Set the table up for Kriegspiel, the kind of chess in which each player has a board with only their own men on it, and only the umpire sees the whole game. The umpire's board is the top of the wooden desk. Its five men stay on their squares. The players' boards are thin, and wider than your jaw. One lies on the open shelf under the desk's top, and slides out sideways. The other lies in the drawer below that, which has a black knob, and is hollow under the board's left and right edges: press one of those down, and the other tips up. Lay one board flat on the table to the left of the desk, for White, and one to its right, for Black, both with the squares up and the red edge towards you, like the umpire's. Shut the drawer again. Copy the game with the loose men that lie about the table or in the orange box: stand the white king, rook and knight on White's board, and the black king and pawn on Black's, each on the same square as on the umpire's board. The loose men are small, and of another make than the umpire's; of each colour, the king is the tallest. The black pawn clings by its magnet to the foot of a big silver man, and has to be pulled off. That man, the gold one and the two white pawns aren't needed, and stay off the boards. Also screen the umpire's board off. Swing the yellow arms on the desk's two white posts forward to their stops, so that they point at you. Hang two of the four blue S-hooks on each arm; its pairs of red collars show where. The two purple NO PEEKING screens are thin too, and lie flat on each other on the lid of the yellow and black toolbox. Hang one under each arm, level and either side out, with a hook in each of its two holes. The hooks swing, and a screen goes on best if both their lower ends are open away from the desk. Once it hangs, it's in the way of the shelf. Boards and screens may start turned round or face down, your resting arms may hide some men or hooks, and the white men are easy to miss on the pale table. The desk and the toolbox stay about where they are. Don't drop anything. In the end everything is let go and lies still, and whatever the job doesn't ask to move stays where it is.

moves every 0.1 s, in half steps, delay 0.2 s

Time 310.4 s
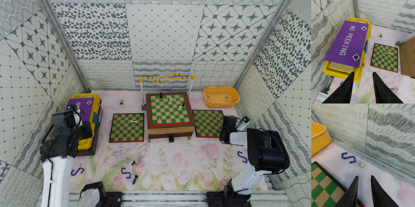C551 R632707366574552543551497414026 L420653340481571568597500526040

R513482521508498499500
R505482516506496498500
R503484512504496498500
R503486512
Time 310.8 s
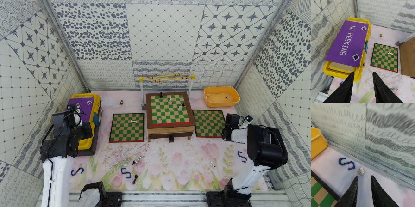C551 R636707369575551542549499413026 L420653340481571568597500526040

R503486512
R503486510
R501488508
R502490506
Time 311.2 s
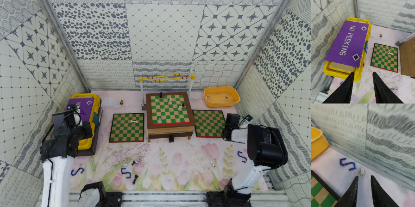C551 R636707370575551543550499413026 L420653340481571568597500526040

R500492504
R500492502
R500494500
R500496500
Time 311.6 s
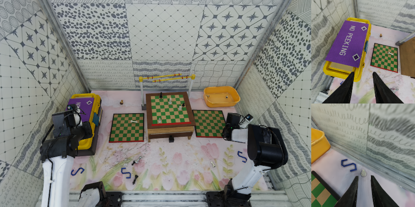C551 R636706371575550544551500414026 L420653340481571568597500526040

R500496500
R500494500
R500496500
R500496500
R500496500
R500496500
R500496500
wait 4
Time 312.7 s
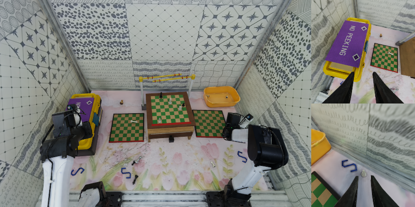C551 R636705371575550544551500414026 L420653340481571568597500526040

L526512526496530502490
L553524552492562503490
L571536573488584505494
L581546583484596507500
L581542583490600507500
L583536582494602506500
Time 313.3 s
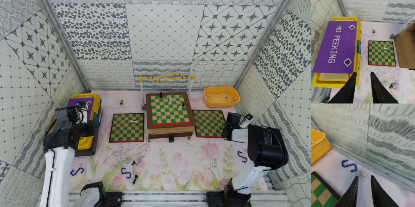C551 R636705371575550544551500414026 L425658346497576565600502502030

L583536574496602504500
L586544568494602502500
L586554558492602499500
L587558550490602499500
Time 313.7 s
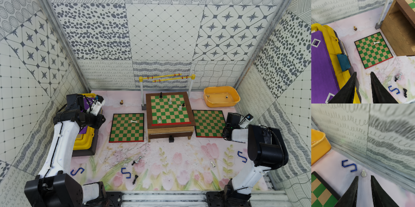C551 R636705371575550544551500414026 L434667360522582553591503458030

L587560542488602497500
L588564536488602495500
L585568525486602493500
L583570517486600493500
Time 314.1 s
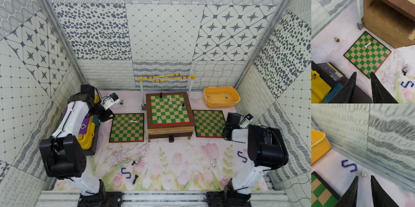C551 R636705371575550544551500414026 L443676374540585533561502421030

L579568513489598491500
L576564509491594491500
L566548506495574492500
L556536504497556492500
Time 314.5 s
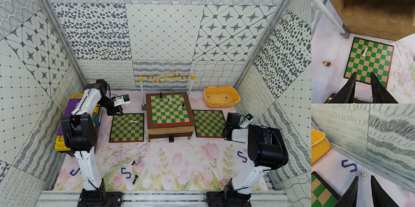C551 R636705371575550544551500414026 L453687386549587511519502402030

L547536485495534492500
L542544475491520491500
L532542464487512491500
L528532468487508491500
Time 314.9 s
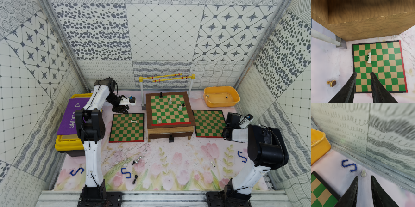C551 R636705371575550544551500414026 L458693392549587503493507400030

L522516473489506491500
L522512475489506491500
L522512471487504491500
L522512471487504491500
